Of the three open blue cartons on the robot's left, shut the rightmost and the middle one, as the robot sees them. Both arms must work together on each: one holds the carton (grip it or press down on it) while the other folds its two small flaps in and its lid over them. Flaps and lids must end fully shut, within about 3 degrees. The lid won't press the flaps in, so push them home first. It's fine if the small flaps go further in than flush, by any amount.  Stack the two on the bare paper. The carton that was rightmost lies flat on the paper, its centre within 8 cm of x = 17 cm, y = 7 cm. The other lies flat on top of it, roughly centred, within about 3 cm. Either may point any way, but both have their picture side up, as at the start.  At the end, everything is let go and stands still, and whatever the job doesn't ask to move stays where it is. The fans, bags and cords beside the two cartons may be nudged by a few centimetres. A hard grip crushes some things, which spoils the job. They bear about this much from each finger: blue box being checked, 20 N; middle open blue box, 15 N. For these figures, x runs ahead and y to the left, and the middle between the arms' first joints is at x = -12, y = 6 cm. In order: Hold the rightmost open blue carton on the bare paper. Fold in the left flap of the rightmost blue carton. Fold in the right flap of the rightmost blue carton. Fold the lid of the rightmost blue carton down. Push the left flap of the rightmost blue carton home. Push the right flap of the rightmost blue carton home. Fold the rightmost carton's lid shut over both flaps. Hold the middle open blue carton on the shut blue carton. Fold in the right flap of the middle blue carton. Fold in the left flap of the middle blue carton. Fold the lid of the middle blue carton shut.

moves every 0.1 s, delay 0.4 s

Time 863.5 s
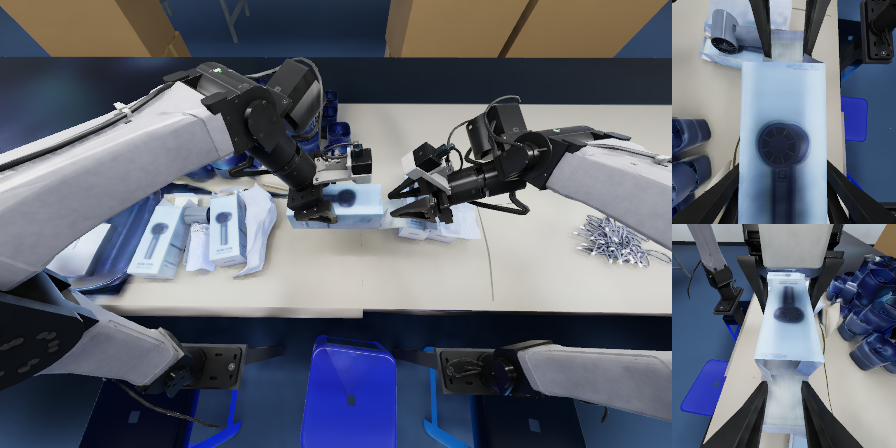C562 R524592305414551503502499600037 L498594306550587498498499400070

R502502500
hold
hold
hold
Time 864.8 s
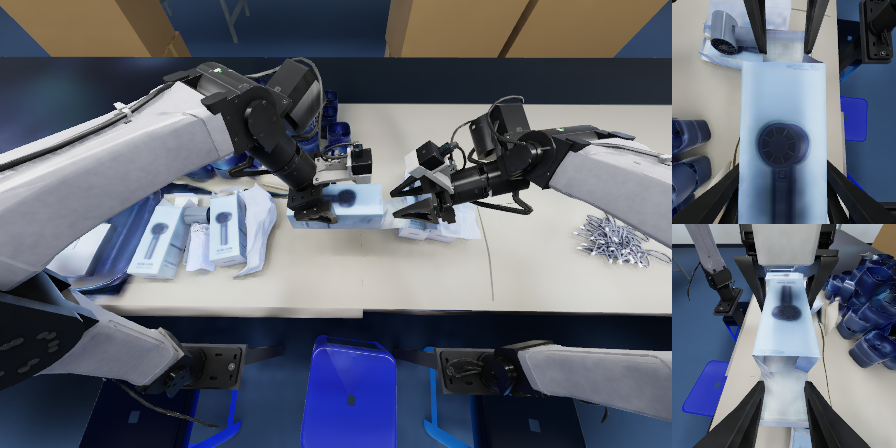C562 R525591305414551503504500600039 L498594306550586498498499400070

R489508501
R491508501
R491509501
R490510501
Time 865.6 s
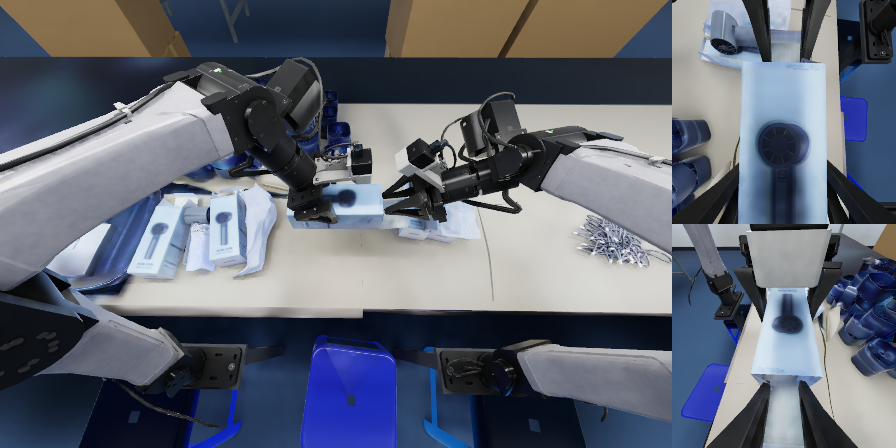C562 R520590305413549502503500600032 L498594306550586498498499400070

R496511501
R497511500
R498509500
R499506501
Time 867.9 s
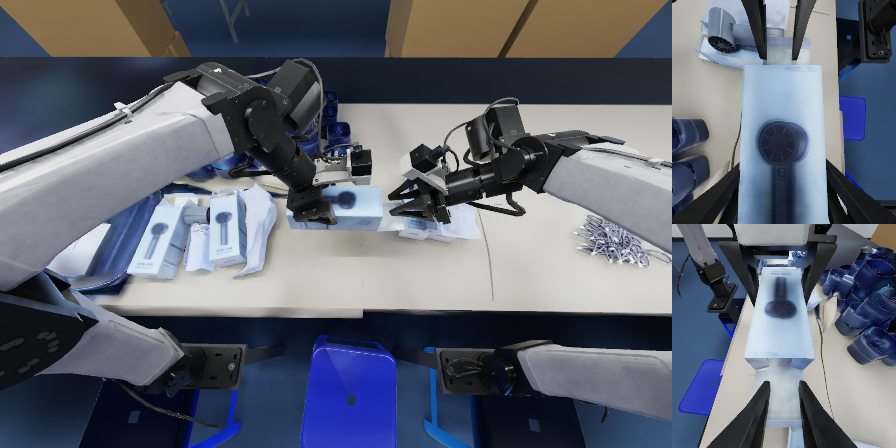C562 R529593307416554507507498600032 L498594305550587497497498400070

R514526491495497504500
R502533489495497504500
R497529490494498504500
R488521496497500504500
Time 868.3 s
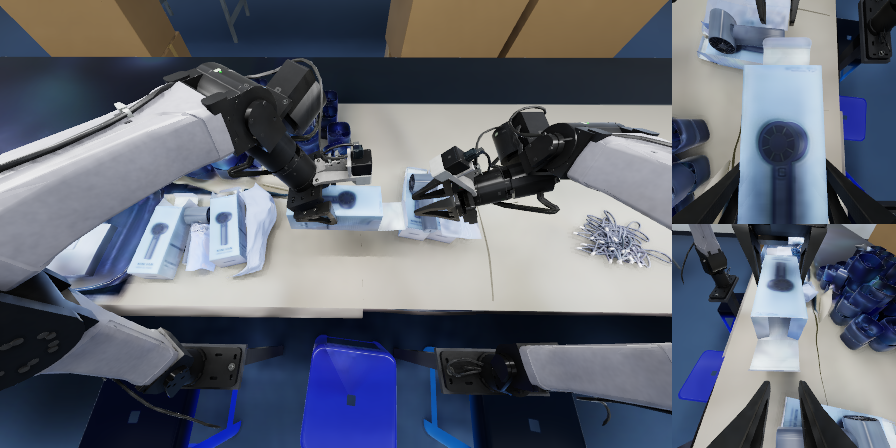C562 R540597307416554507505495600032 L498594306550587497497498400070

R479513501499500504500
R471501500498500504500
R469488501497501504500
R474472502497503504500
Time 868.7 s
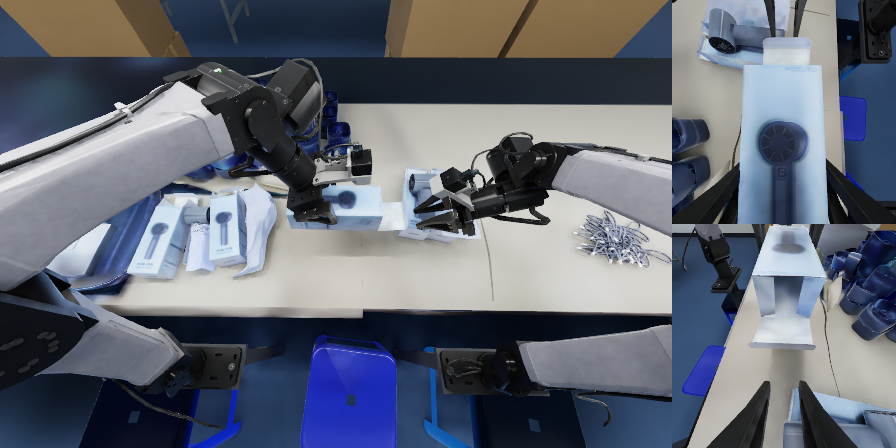C562 R540606305416554504503498600032 L498594306550587497497498400070

R480462501497503504500
R480460502498503503500
R477462504498503502500
R480472503498502502500
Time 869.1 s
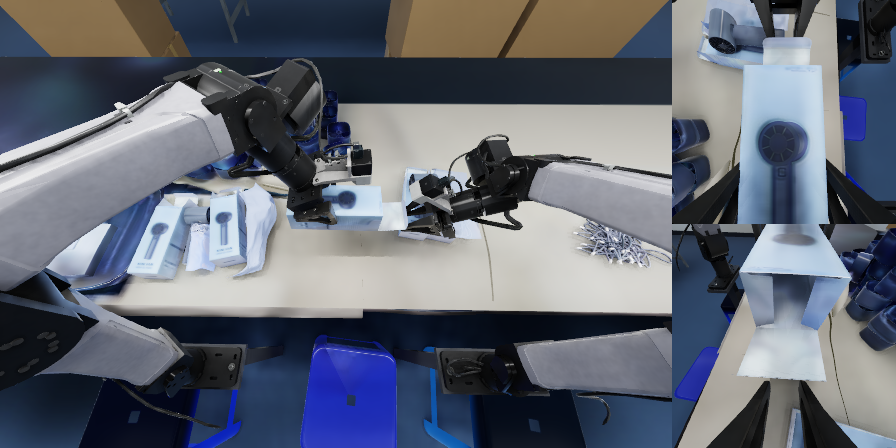C562 R531607305415553502501498600032 L498594306550587497497498400070

R486481503498503501500
R492487505499503501500
R492488505
R491488504
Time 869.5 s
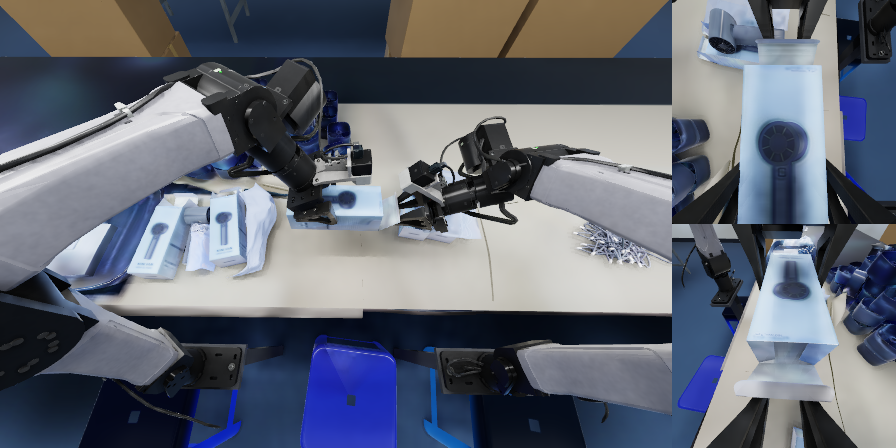C562 R523599304414552501501500600032 L498594306550587497497498400070

R494488504
R497488503
R497487503
R497487503502500502500
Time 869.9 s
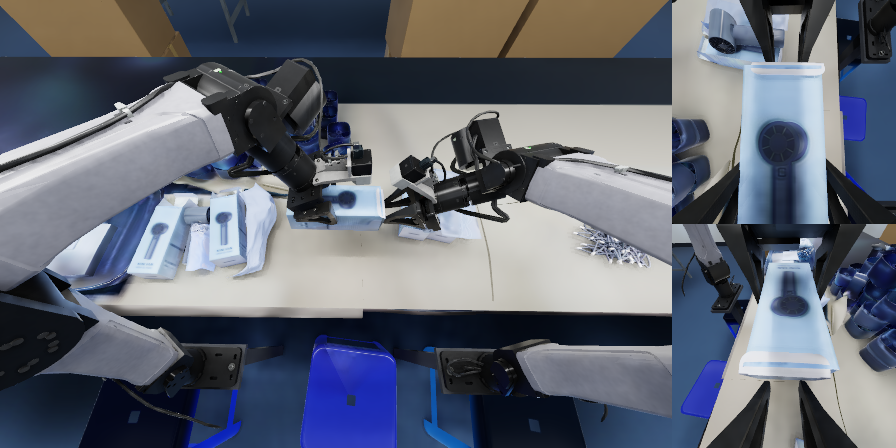C562 R521598305415552501503502600032 L498594306550587497498498400070

R497487503503500502500
R497487502503500502500
R497487503503500502500
R497488502503499502500
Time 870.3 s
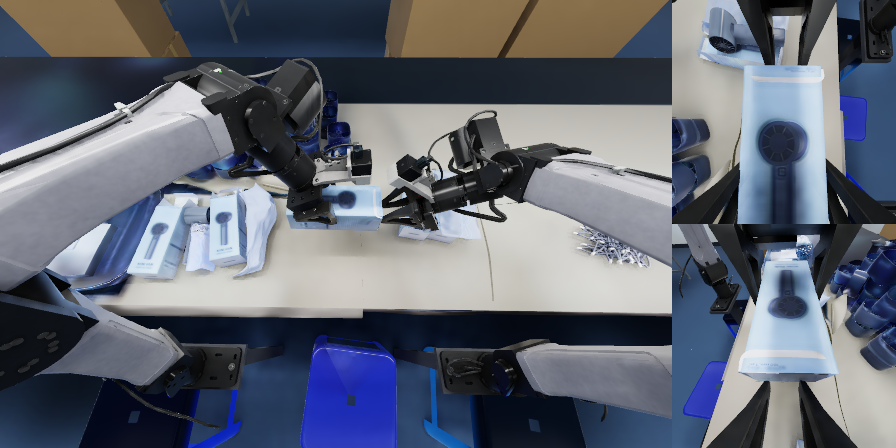C562 R521599305415553502504503600032 L498594306550587497498498400070

R497490502503499502500
R498493500
R498497499 L501500498
R498498499 L501500499
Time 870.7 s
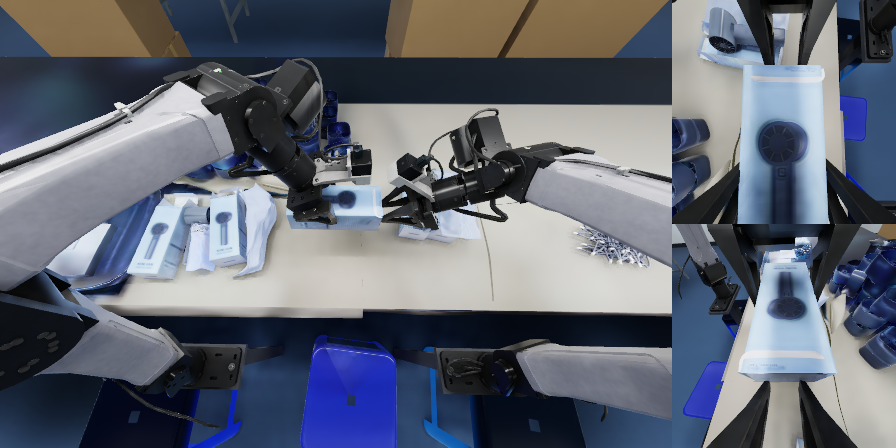C562 R520597305415553503505502600032 L498594306549587498498498400070

R498499499 L501499499
R498499499 L501499499
R498499499 L501500499
R498499499 L501500499
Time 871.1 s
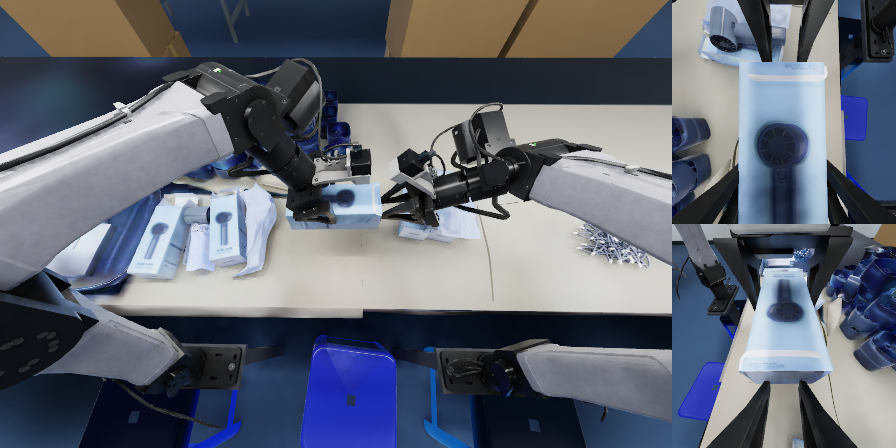C562 R520596306415552504505500600032 L498594306549587498498498400070

R499499499
R499499499
R499499499
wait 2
R505494499499499501515
R512489499500499501515
R519486499499500500524 L502514499
R525489498498501499516 L502529499501500501500
R523497497497502497508 L500530499
R524503495495503495516 L497535501501499504500
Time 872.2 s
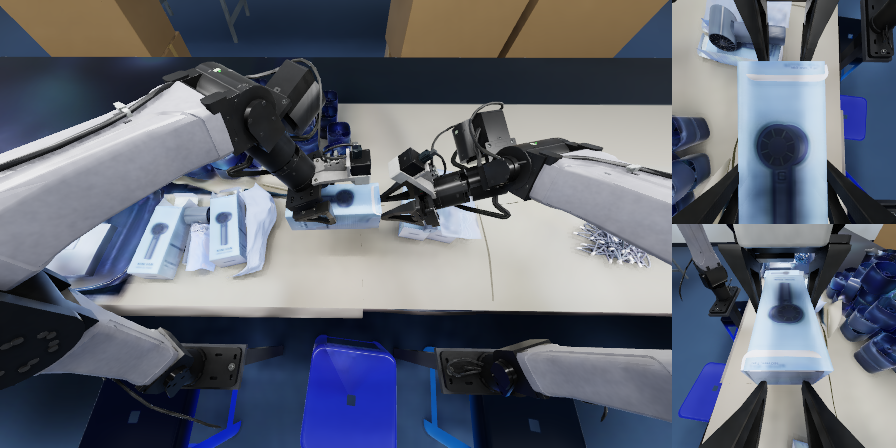C562 R520593306414550503503499600046 L497594306549587497498498400070

R525505494493503494516 L495538506503498504500
R527503495493504494508 L493548506502497505500
R524505496493504494500 L492539505502497505500
R523509494492504493515 L493538507502497505500
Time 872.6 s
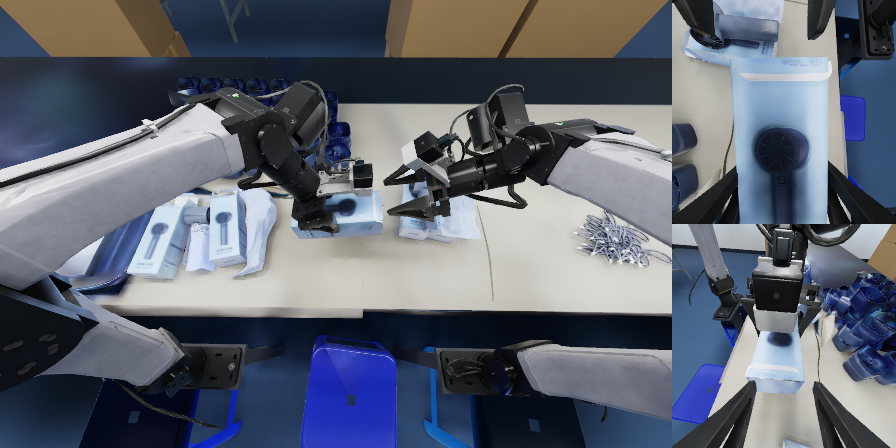C562 R522587306411546503500495600070 L500601304551586495495497400070

R522510494492503493515 L493536508503497505500
R523509495492504493507 L492540506502497506500
R522510495492504493500 L490539505502497507500
R520513495491504493500 L490531505502497507500
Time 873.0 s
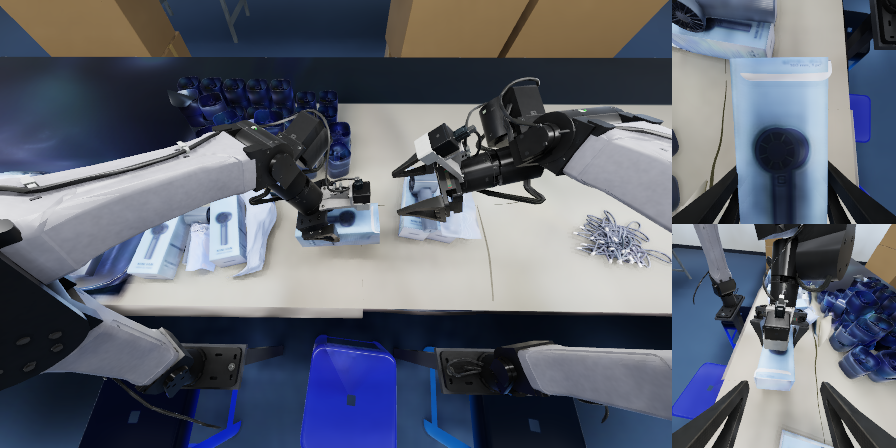C562 R526584306411546503500493600084 L500612304550586495495497400070

R518514495491504494500 L490526506503496506500
R516515496491504494500 L489524506503496506500
R515516496491504494500 L487524505502496507500
R514516496491504494500 L487524504501496507500
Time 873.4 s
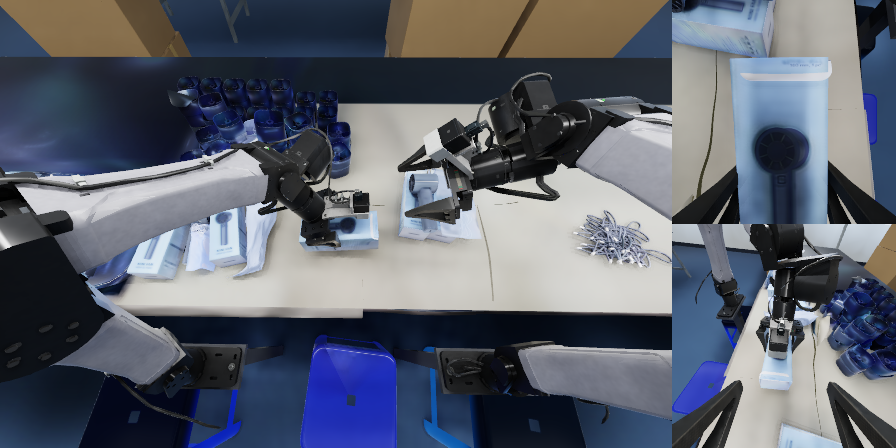C562 R528581306411546504500492600091 L501621304550586494494496400070

R515516497491504494500 L487523504501496507500
R515516497490504493500 L486523503501496508500
R512516497491503494500 L486523503501496508500
R508515497493502494500 L486521503501496508500
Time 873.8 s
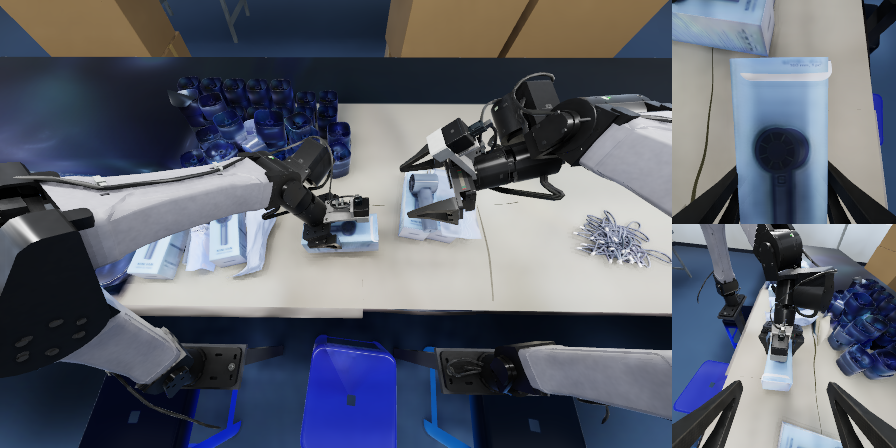C562 R528581306411546503500492600091 L501624304551586495494498400070

R505512498495501495500 L485518503501496508500
R503509499497501497500 L485516503501496508500
R502505500 L485514502501496508500
R501503500 L484515502501496508500
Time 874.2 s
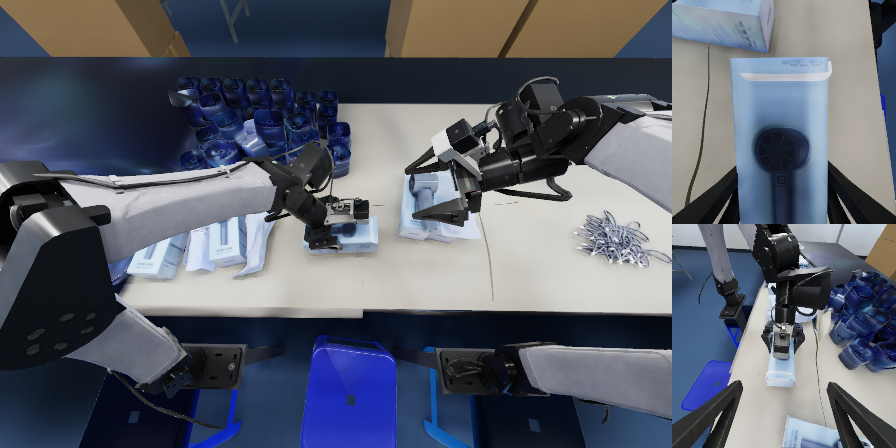C562 R531583305413548503502498600091 L502626305551586495494498400070

R500502500 L484515502501496508500
L485513502501496507500
L487510502500496507500
L491506503500497505500
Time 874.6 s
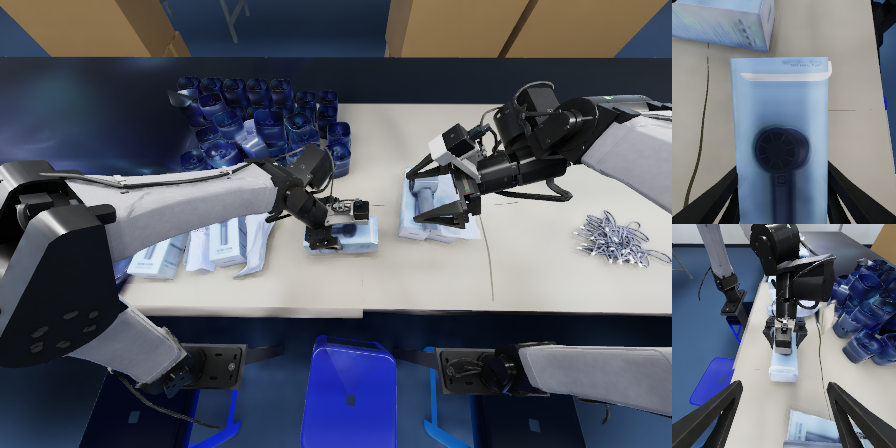C562 R532584305414551503503500600091 L501627305551586495494498400070

L494503503500498503500
L496501501
L497501500
L498501499
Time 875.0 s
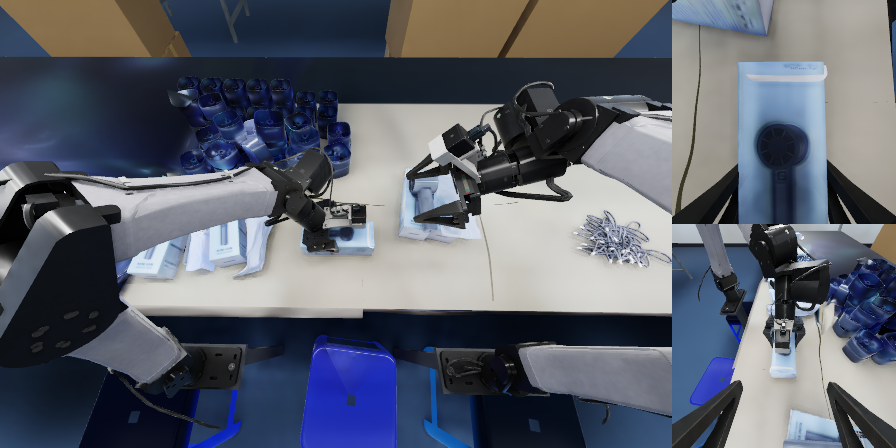C562 R532585305414551503503500600091 L499630305547588497496499400070

L498501500
hold
hold
hold
hold
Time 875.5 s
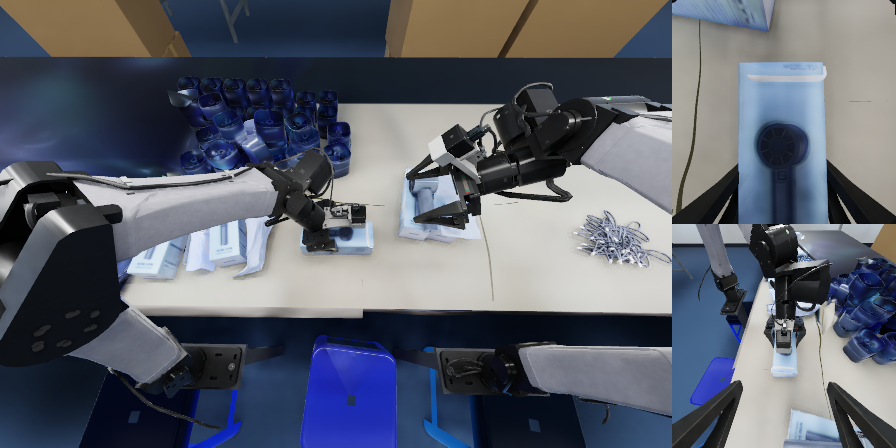C562 R532585305414551502503500600091 L499630305547588498496499400070

L499500500500499501520
L499500500500499501520
L500499499499500500512
L502497499
L503497499
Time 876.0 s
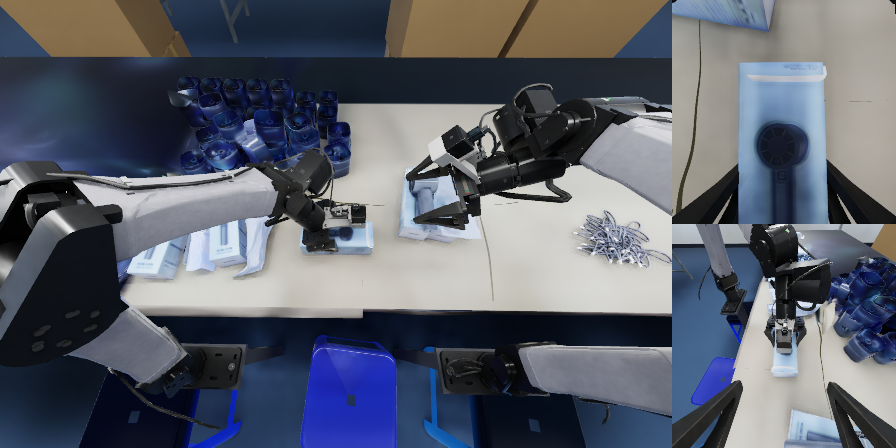C562 R532585305414551502503500600091 L499630305546589498496500400074

L504496500
L504480500
L504464500
L496450501501495497500
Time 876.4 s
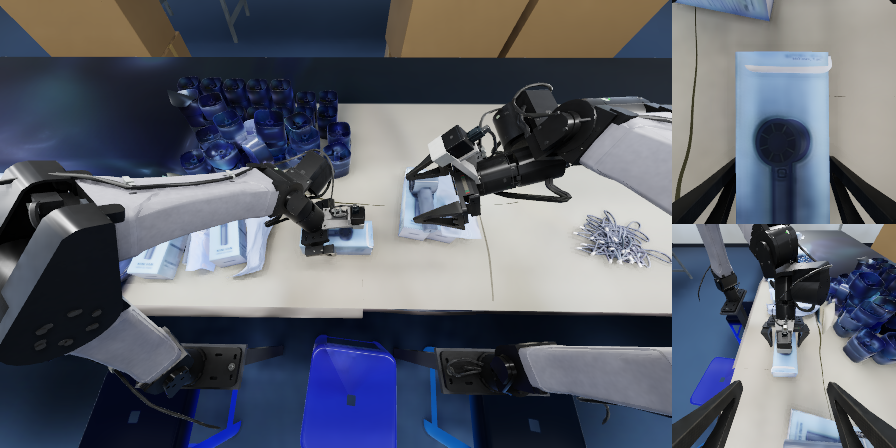C562 R532585305414551503503500600091 L497631305544590498497499400090

L487441500501489497500
L476449499501482497500
L470460502502476497500
L466476502503473498500
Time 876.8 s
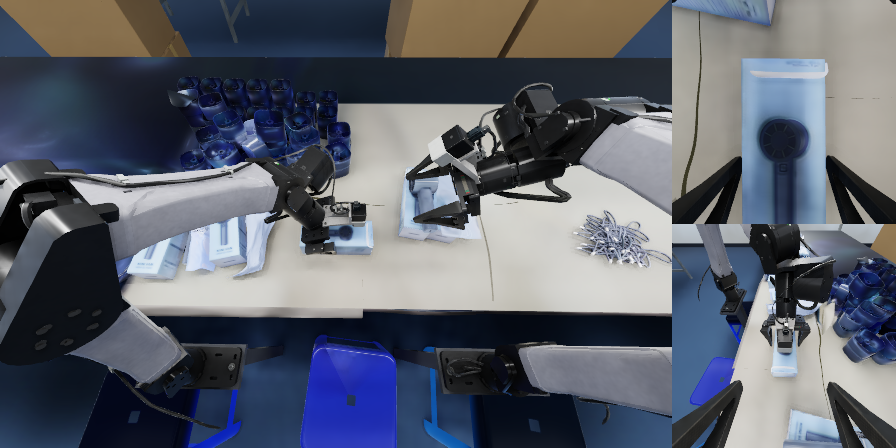C562 R532585305414551503503500600091 L498627306543590498498498400090

L462491500501472500500
L464494503502471500500
L467492508505471499500
L468489511507470498500
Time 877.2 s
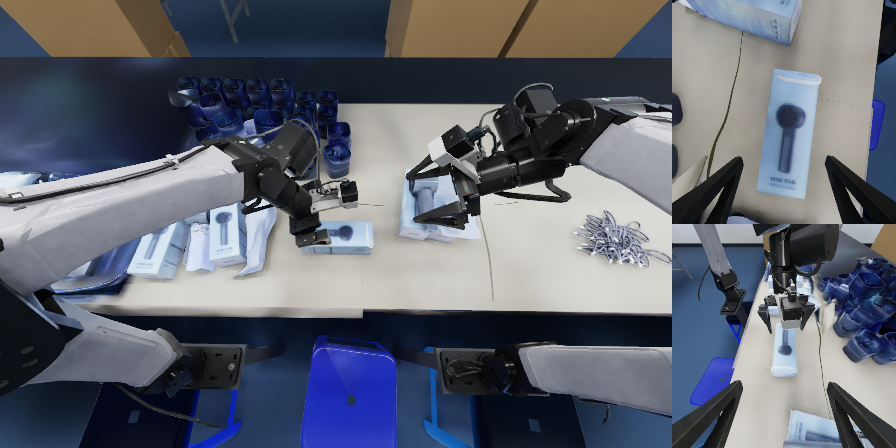C562 R532585305414551503503500600091 L490614306545589506518498402090

L468487513508470497500
L468487515509470497500
L468487515509470497500
L467488514509470498500
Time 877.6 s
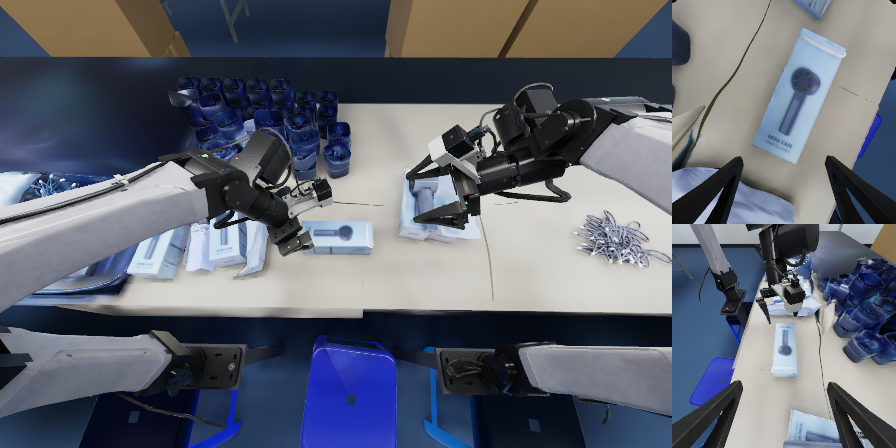C562 R532585305414551503503500600091 L479615304539591513541495409090

L467488514509470498500
L466488514509470498500
L465489513509470498500
L465489513509470499500
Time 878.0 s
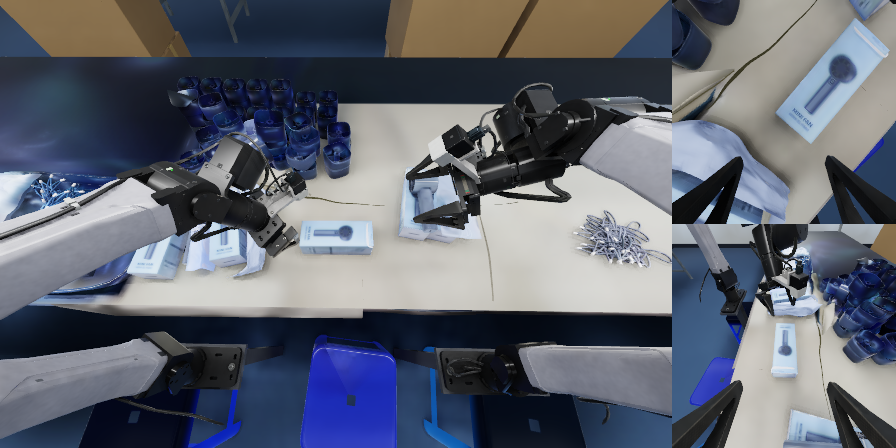C562 R532585305414551503503500600091 L467614305532591526568497427090

L464490513509470499500
L464491512509470499500
L463493511508470500500
L463494510508470500500
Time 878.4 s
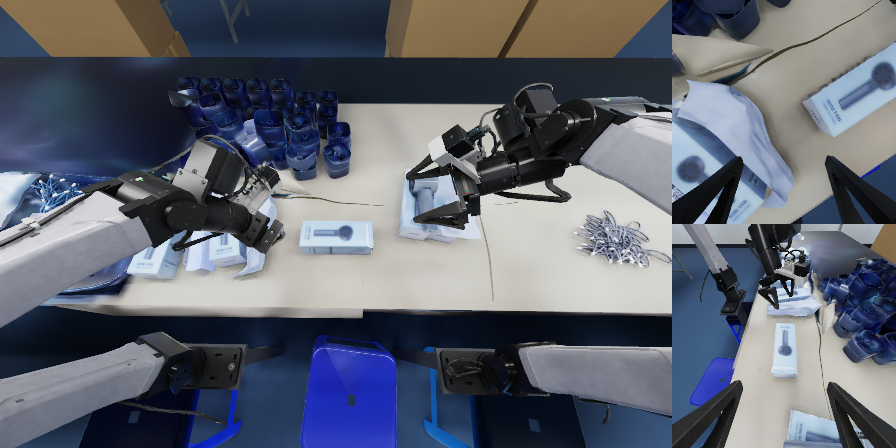C562 R532585305414551503503500600091 L458614306524591534584497446090

L463495510508470500500
L472495508508478500500
L474495508508480501500
L476495508508481501500
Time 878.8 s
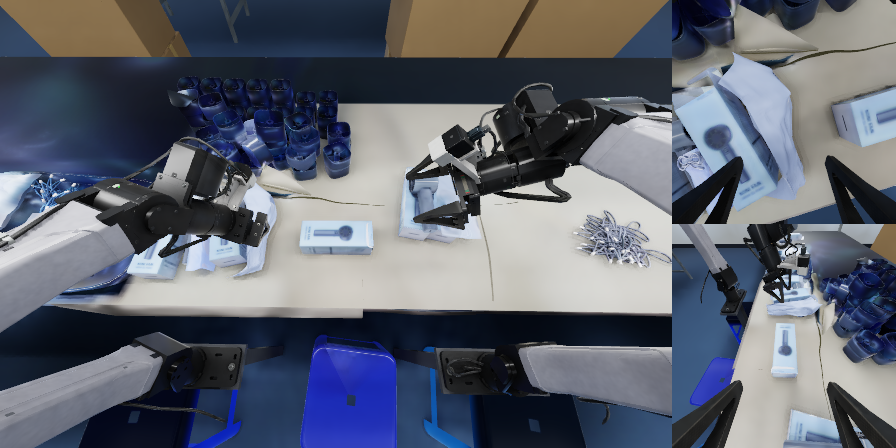C562 R532585305414551503503500600091 L447613308512590541597499476090

L476495508508481501500
L481494508508485501500
L483494508508488501500
L484494507508489502500
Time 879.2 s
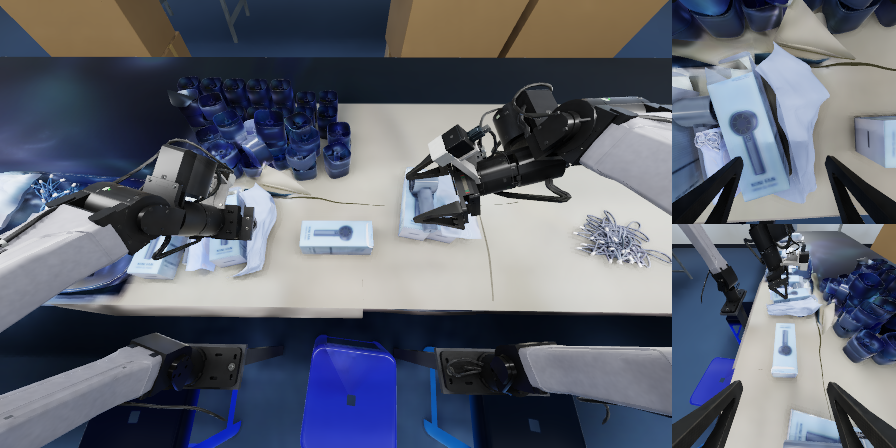C562 R532585305414551503503500600091 L439615309502591542600499496090

L484495507508489502500
L485495507508490502500
L485494508508490502500
L485494509508490502500
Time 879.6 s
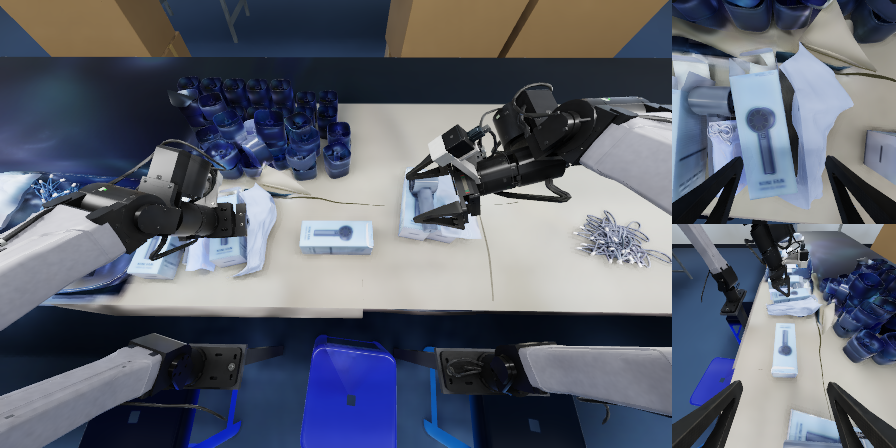C562 R532585305414551503503500600091 L435615309497591542600499509090

L487494509508491502500
L490494508508494502500
L493494508508496502500
L494494508508497502500
